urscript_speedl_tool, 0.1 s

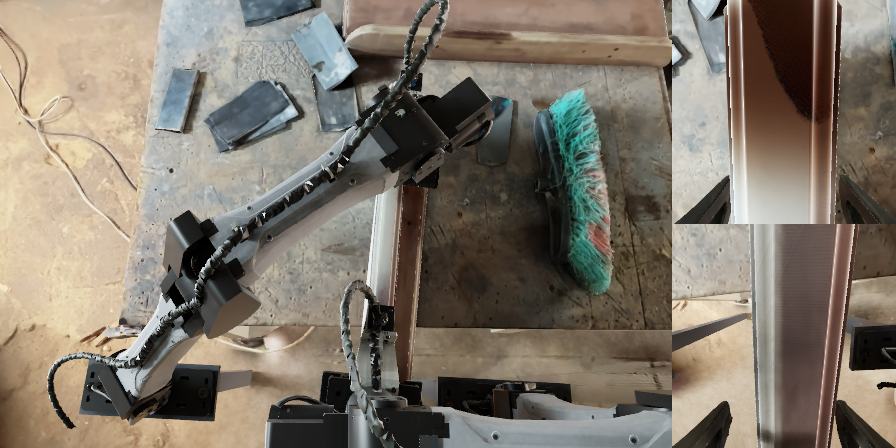R 39 643 -33, 0 98 19, 99 2 -11, 73. L 85 666 292, 1 93 37, 99 4 -13, 74. Camera 808, 0 96 28, 100 0 0

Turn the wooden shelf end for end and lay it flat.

speedl(in_tool([0.000, 0.001, -0.003, 0.00, 0.00, 0.00]), a=5) # right
rq_move(52) # right
speedl(in_tool([0.000, 0.000, 0.000, 0.00, 0.00, 0.00]), a=5) # left
rq_move(52) # left
